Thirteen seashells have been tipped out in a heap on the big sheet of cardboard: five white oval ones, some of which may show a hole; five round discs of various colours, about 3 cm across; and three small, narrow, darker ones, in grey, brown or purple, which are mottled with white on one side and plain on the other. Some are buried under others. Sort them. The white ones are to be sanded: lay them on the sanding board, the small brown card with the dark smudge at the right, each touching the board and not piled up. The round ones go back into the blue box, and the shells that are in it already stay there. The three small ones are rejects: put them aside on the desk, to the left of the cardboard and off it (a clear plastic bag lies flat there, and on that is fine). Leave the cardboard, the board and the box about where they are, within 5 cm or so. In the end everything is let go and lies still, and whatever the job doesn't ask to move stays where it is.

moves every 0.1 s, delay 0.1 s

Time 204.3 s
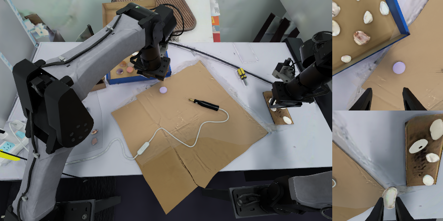C565 R598622312501600501600499496018 L495621338508598516595497469046

R542514500500494501500 L513515498500500502500
R534514502499495502500 L511511498
R524524505499494502500 L510509500
R515532505499494502500 L509507501503499501500
R513537504499495502500 L507508502
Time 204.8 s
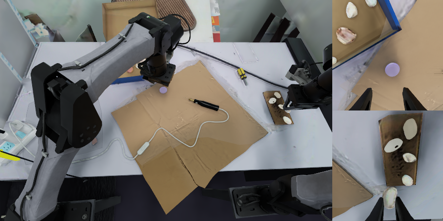C565 R610623311502600502600498500018 L499626336507599514594498467046

R513538501499497502500 L507511503502499501500
R510537499498498502500 L505512502
R507533499498498502500 L504512502
R505530499498498503500 L504510502
R503530497498499503500 L504510502
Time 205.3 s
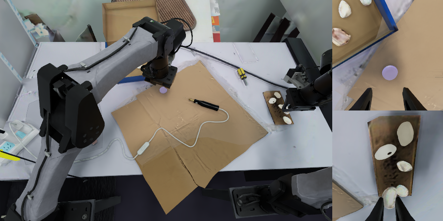C565 R614630313502600503600498503018 L500629336506599514594499466046

R501530496498499503500 L503512501
R500531495497499503500 L502512502
R500530496497499503500 L503510503
R500528496497500503500 L503507503503499500500
R499525496497500503500 L503506502
